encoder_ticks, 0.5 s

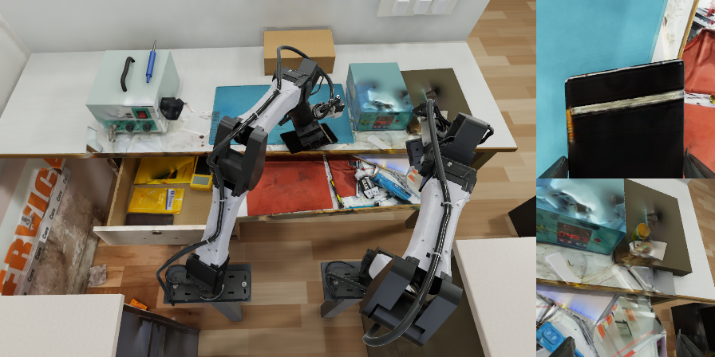R joints -32 58 49 -29 -9 -37, 288 -347 225, 76 -27 -59, -1 -92 40, 68. L joints -30 131 118 -65 17 44, 411 -83 99, 5 -36 -93, -97 -25 5, 77. Camera -162 43 871, 48 1 -87, -2 -100 -2
1688,2707,2605,1722,1943,1630,68,1711,3536,3393,1314,2244,2545,77

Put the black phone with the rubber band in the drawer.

1688,2707,2605,1722,1943,1630,68,1720,3501,3393,1318,2262,2545,64
